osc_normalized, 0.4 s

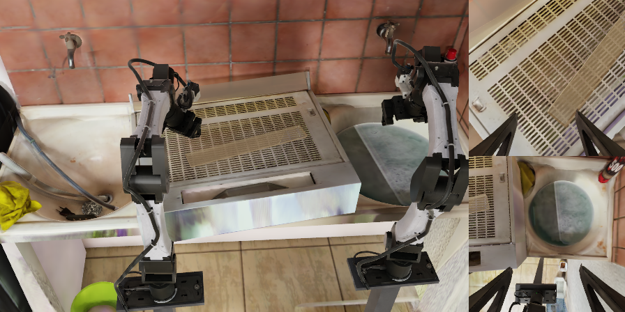R 270 -353 304, 46 -1 -89, 1 -100 1, 92. L 394 223 220, 39 -32 -86, -60 -80 3, 77. Camera -694 178 1149, 72 -6 -69, -10 -100 -1

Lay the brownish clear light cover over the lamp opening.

[0.000, 0.000, 0.000, 0.000, 0.000, 0.000, -1.00, -0.008, -0.617, -0.081, -0.032, -0.015, -0.652, -0.69]
